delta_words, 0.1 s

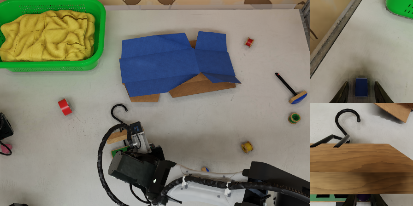R -47 803 201, -19 76 62, 95 -1 30, 21. L -491 814 294, -29 70 65, 91 0 40, 40. Camera 834, -1 92 40, 100 1 0

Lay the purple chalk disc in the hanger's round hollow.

R left 2 down 1 away 3 tipaway 1 tipleft 1 close 21 L down 2 away 1 tipaway 0 open 1
